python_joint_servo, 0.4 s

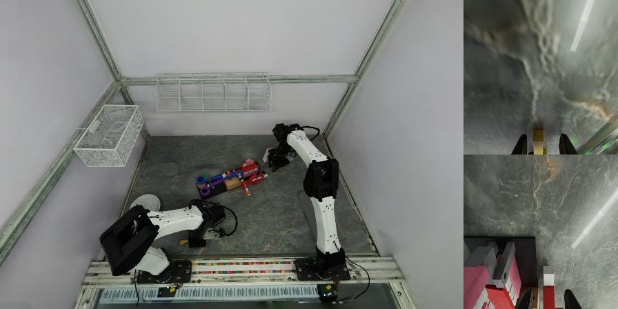R joints 13 136 128 -83 -13 79, 435 -166 94, -8 21 -97, -91 -41 -1, 27. L joints -50 84 37 -56 -9 32, 114 206 19, -3 26 -97, -99 -12 0, 29. Camera -114 58 871, 64 -2 -77, -2 -100 1
right.servo_j([0.234, 2.381, 2.239, -1.455, -0.225, 1.375])
right.gripper.move(0.027)
left.servo_j([-0.866, 1.466, 0.651, -0.969, -0.154, 0.567])
left.gripper.move(0.029)

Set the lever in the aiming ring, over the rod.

right.gripper.move(0.028)
left.servo_j([-0.857, 1.466, 0.642, -0.940, -0.155, 0.586])
